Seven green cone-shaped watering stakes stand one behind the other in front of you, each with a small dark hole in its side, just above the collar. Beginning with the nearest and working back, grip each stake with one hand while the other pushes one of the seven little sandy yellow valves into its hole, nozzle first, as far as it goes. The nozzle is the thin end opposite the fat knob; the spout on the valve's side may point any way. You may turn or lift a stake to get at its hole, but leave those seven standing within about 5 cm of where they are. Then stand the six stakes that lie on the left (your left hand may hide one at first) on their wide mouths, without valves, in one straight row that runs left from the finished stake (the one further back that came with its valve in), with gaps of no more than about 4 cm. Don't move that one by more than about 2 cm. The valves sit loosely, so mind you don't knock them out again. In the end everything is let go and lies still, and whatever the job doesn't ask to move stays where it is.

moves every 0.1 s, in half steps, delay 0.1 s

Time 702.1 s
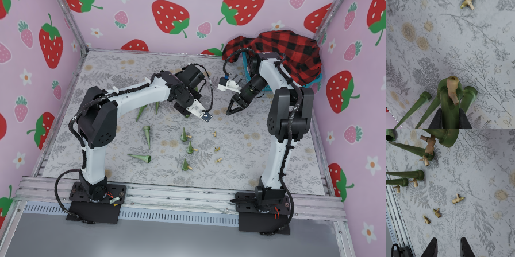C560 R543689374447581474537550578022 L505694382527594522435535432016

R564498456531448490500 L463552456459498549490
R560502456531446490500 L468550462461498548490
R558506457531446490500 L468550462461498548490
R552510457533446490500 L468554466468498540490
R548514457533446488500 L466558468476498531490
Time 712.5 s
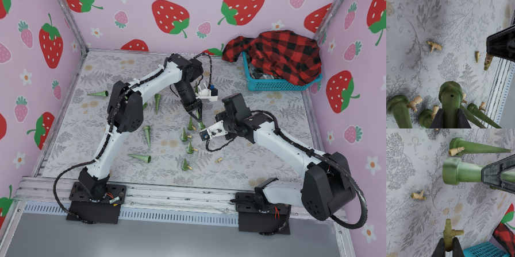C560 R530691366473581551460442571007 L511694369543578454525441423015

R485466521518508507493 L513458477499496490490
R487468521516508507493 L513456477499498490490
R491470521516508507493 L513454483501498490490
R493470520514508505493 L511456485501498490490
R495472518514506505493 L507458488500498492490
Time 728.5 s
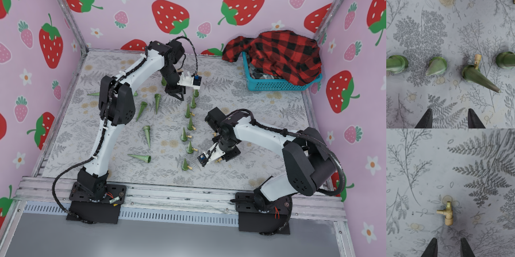C560 R535711339500600500451500587022 L494697402540591491484497401035

L542460503498498468500
L536460504496498474500
L532462504497500478500
L534460504497500482500
L532468502495502484500
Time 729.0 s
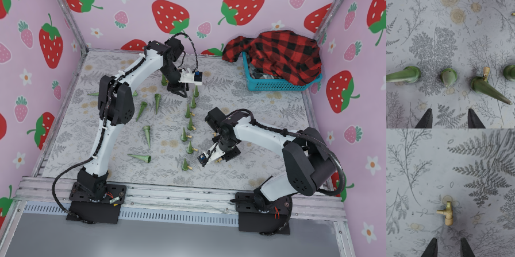C560 R535711339500600500451500587022 L497694405547588494486501401035

L526486492489502487500
L521500483485502491500
L519500481485502491500
L519496483487502489500
L521492485489502489500
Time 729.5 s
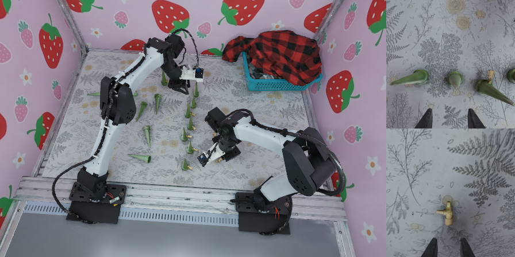C560 R535711339500600500451500587022 L498692406548587495486502401035

L519492487491502490500
L515494491494502492500
L510496491496502494500
L504498494
hold
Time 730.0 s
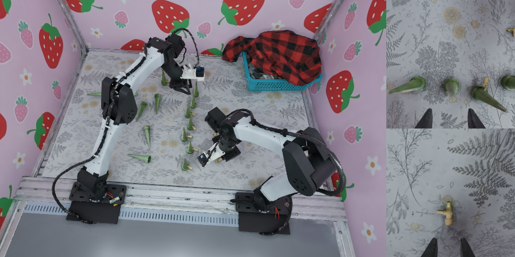C560 R535711339500600500451500587022 L500691405552585491485499401035

hold
hold
hold
R500508500 L500512498
R500516500 L502520498
R500530500 L506534502
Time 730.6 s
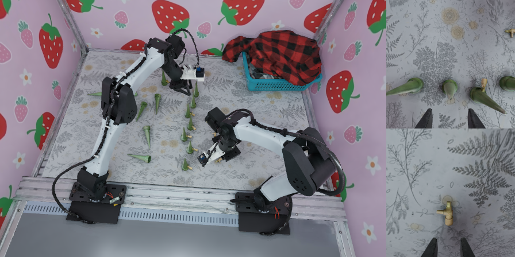C560 R535711339500600500451500587022 L500694404551585489485496401035

R502540502500502500500 L510536507508500498500
R498538504 L517542509510500497500
R496534506 L521540511512500495500
R492520508 L527522516516500493500
R494510506 L525516517518500493500
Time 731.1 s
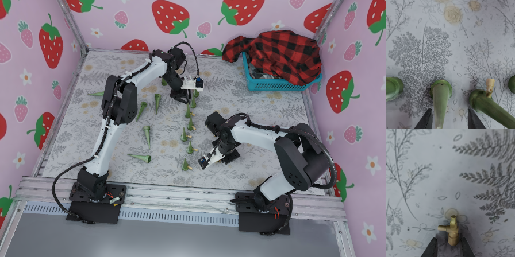C560 R536717338501600498451502587022 L500707403550586486486492401035

R494504506 L521508517516500495500
R498502502 L519504515514500495500
R498502502 L515490517514500495500
L511490513512500497500
L508488508510500499500
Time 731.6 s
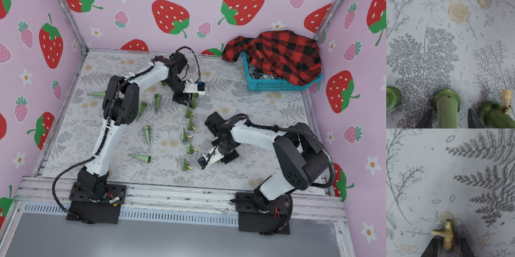C560 R535718339500600500451500587022 L502712404552585489485496401035

L506486508508500500500
R500502498500502500477 L506486506508500500500
R500502498500502500477 L504486506508500500500
R500502500500502500493 L504486506508500500465
R500502500500500500493 L502488506506500500465
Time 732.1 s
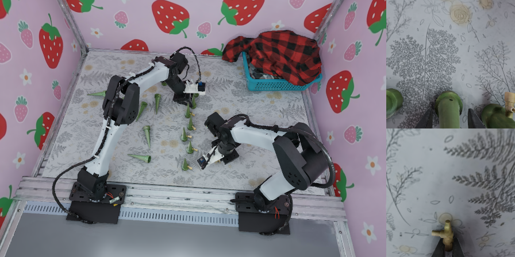C560 R535718339500600500452500587007 L503712404552585489485496401027

R500490500500500500493 L500484506506500500483
R500476500 L500484506506500500483
R502448508 L500484506504500500483
R503420520 L500484506
R501426522 L500486504
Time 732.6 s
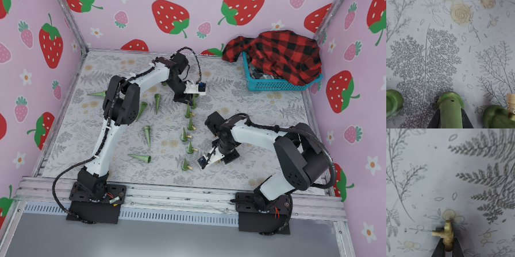C560 R536714340500600499453501588007 L503713404552585490485497401018

R505438518496510502493 L500486504
R511452509488520501493 L500486504
R509458512482532503493 L500490502
R503464510480540505493 L500494502
R502476500476544507493 L500484500
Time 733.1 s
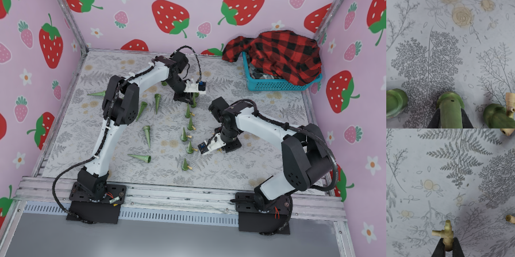C560 R536705345497600496466502594007 L503711404552585491485499401018

R500478496476546507493 L500472500
R498476498478546507493 L502450492502500498490
R496476500478544507493 L501434482504502498490
R494476500480542507493 L502422468510506495490
R494478500480542507493 L505422456513510491490
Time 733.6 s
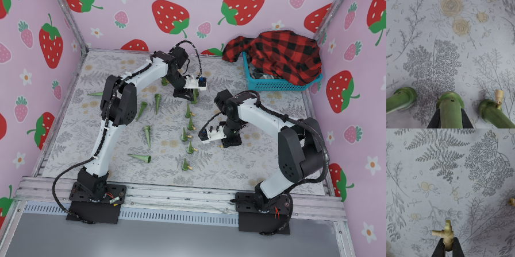C560 R537703347491599486494513599007 L504700404554584494485503401018

R494478500480540507493 L507438446513512489490
R494478500480540507493 L509458449517514489490
R494478500480538507493 L513476457519516487490
R494478500480538507493 L516486463521518485490
R494478500480538507493 L518490467523518483490
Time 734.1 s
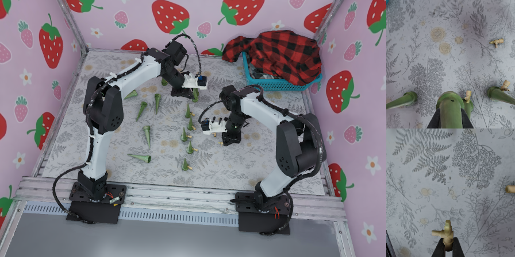C560 R537702348484596479518523596007 L504686393559581499478514403018

R492476500480536505493 L518492469525518480490
R492476500480536505493 L520496469525518480490
R492476502480536507493 L524498469527520478490
R494478500480538507493 L526502468527520478490
R492478500480538507493 L526506466527520476490
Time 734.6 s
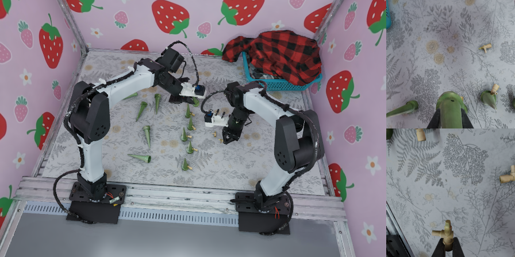C560 R538700349476594475539533586007 L505684385565576504471530409018

R490476503480538507493 L526508466527520476490
R490474505478538507493 L526510468529520474490
R490472507478540507493 L526510468529522474490
R490472509476542507493 L526512468531522474490
R485456519482530507493 L526514468532524472490
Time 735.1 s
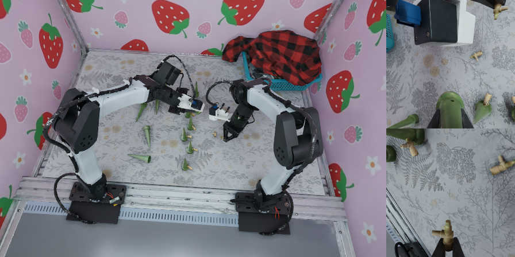C560 R537698351469591472556541572007 L506686377572569507467543416018

R478442531488520507493 L528516466532524472490
R463446526492510504493 L526514470529520476490
R453460511492504504493 L524508472523516479490
R450478497490502503493 L521500485517510483490
R452486495490500503493 L516498495511508487490
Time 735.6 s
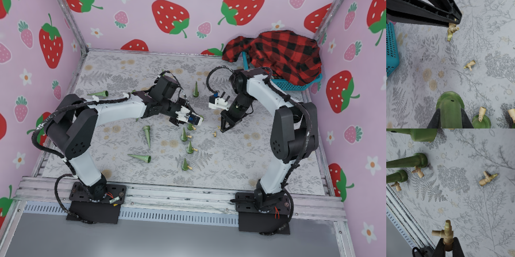C560 R533692357464589473563545564007 L508690370579561509463557427018

R460488502494502504493 L514498499507506490490
R466488508 L510504499504506492490
R471486510 L508506498502506494490
R471486512 L508508496502506494490
R473486512 L504512496
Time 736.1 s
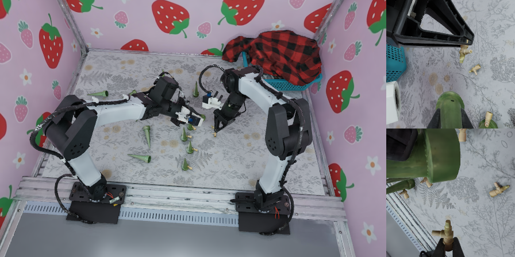C560 R527693358465589470564546562007 L510688370581557510465562430018

R475488512 L502514496
R475488512 L502512500
R477488509 L502510502
R480486505 L500512502
R484486503 L498512502
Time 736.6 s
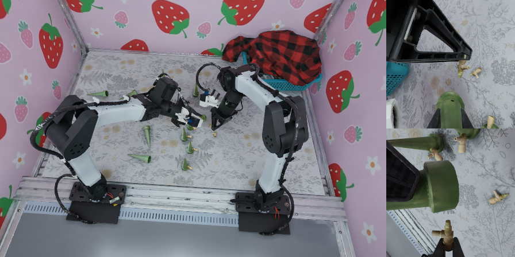C560 R525693360465589470564546561007 L510688370583555509465564431018

R486486503 L498510500
R486486503 L498506500
R486486501 L498504500
R488488499 L498504500
R494494496
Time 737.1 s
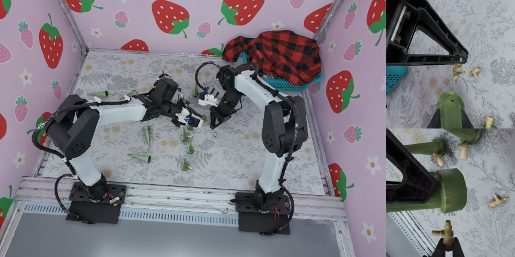C560 R524692361463588471563547562007 L510689370582556508464563431018

R498496496
hold
hold
hold
hold
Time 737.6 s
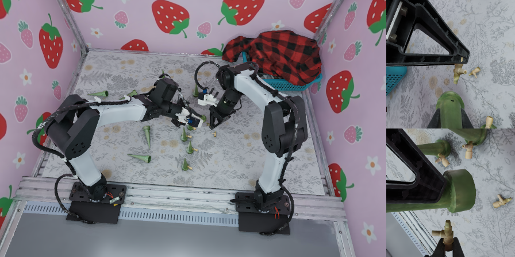C560 R523691360463588470563548562007 L510689370582556508464563431018

hold
R496496500500498498493
R494494500500496498493
R492490498498494498493
R494490494498494496493
R494494496
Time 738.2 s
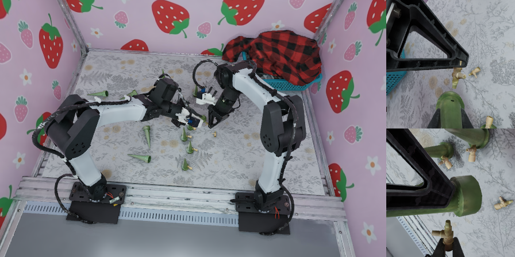C560 R522690360463588469562548562007 L510689370582556508464563431018

R496498500
R496502504
R496504506
R496504506
R496502506
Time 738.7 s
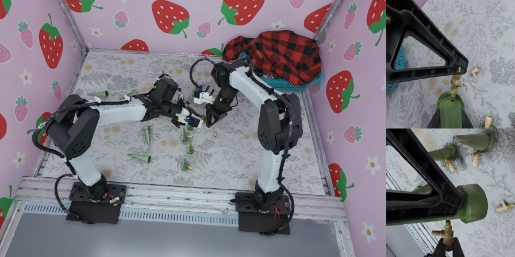C560 R520689361464588468561548563007 L510690370582556508464563431018

R496502506
R496502506
R498502504
hold
R504502500
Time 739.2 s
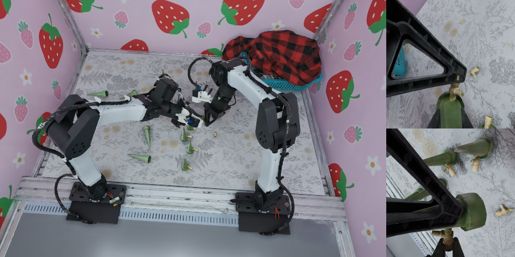C560 R519689362464588468560548564007 L510690370582556508464562431018

R504502500
R504502500
R504502500
R504502500
R504502500
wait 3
R498502502
R492502506
R488500509
R487500511
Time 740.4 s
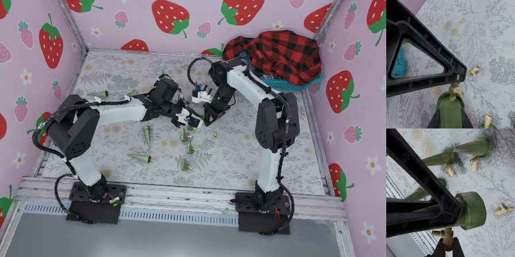C560 R518690363465588468561547563007 L510690370582557508464562431018

R488500509
R488500507
R490500509
R490500509
R494498504
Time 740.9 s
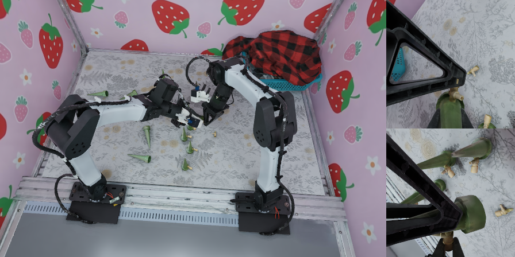C560 R518690363467588467562547563007 L510690370582557509464562430018

R496498502
hold
hold
hold
R496498502
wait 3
R498498502 L502496500
R498496502 L502494500
R498496502 L502494500
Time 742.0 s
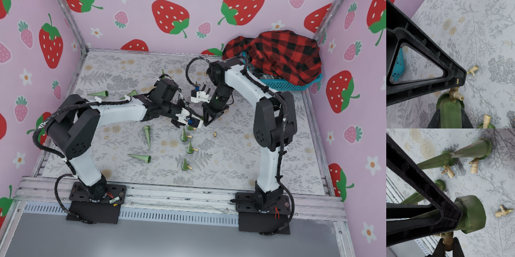C560 R518690363466588467562547563007 L510690370582557508464562430018

R498496502 L502494500
R498496502 L502494500
R498496502 L502494500
R498496500500500502514 L502494500
R500496500 L502494500
R500496500500500502513 L502496500
R506496496
